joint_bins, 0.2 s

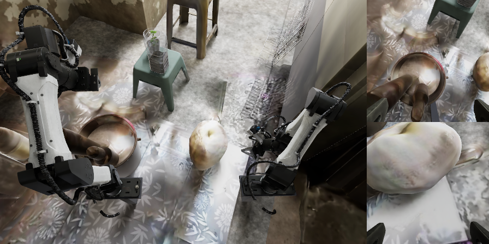R joints -32 138 35 6 -48 -84, 233 -298 197, 33 67 -66, 80 -57 -19, 94. L joints 14 76 98 -83 7 11, 274 348 649, 49 0 -87, 2 -100 1, 94. Camera -158 30 1188, 47 0 -88, -2 -100 0

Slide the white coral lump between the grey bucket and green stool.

140 177 159 137 117 113 255 128 128 128 128 128 128 255
